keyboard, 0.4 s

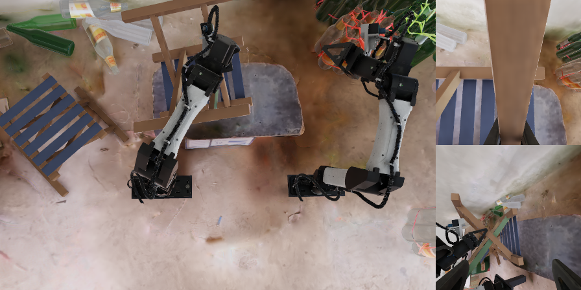R 412 920 463, -67 47 57, 62 78 9, 92. L 88 1026 497, 13 73 67, 95 -27 12, 18. Camera 1290, 9 98 20, 100 -9 0

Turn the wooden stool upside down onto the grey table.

R> d2 f1 x1 L> a2 f18 k2 e1 j3 x18
